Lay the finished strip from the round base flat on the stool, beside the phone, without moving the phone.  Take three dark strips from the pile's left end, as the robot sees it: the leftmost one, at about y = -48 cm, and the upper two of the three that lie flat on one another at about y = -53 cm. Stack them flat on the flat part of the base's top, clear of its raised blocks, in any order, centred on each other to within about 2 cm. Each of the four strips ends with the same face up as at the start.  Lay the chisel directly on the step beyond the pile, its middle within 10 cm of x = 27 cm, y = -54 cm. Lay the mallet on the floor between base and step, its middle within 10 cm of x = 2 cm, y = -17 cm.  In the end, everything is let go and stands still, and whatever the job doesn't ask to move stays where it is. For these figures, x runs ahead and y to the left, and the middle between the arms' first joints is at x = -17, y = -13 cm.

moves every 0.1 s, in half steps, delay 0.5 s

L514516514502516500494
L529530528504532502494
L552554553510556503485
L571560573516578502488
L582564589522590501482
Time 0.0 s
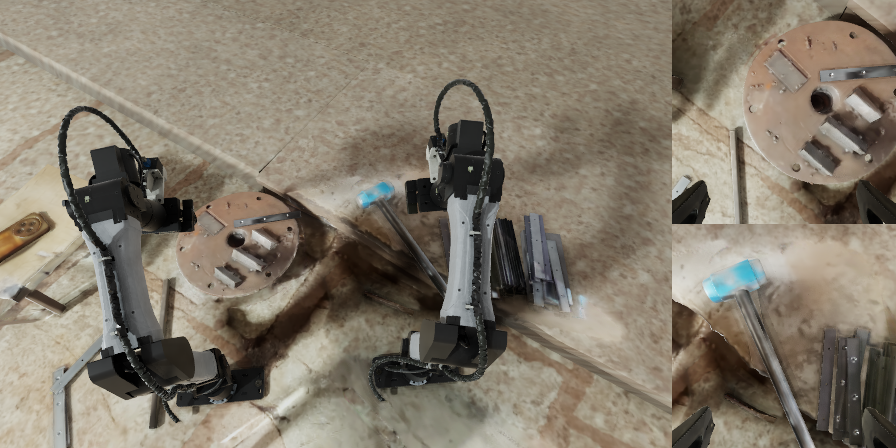C557 R548661372498588547600498508093 L409664360495588546599500512093

L587562598527598497488
L590566602529600496482
L592568600529602494488
L596570599529604492482
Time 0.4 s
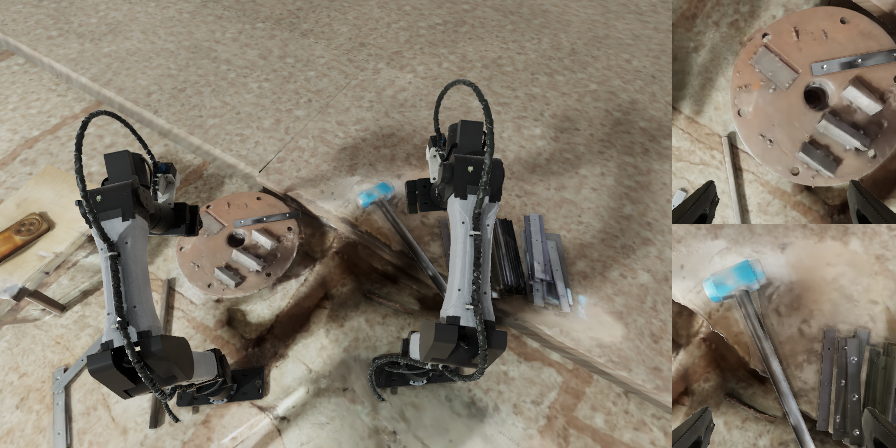C557 R548661372498588547600498508093 L414674364503590544600500493076

L599572595530604488488
L596574587528604485490
L592566582528604483495
L578544572529594481500
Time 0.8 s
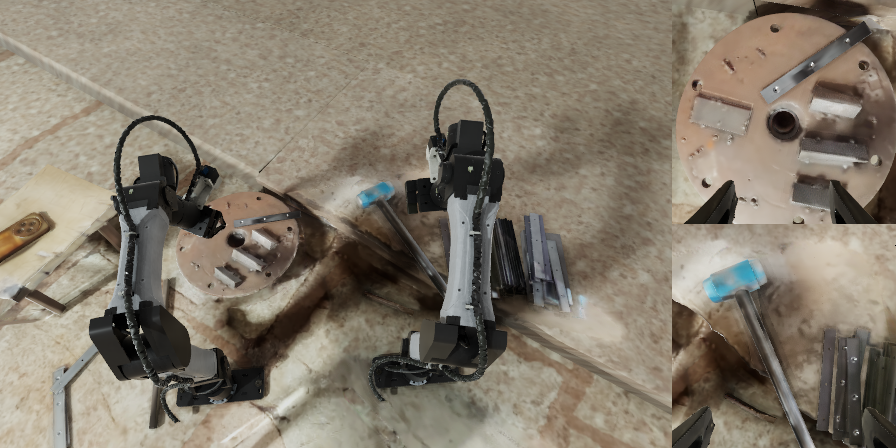C557 R548661372498588547600498508093 L426687377525587542587499450053

L568534555527582481500
L550512522518558484500
L536494501510536485500
L528482489505520489500
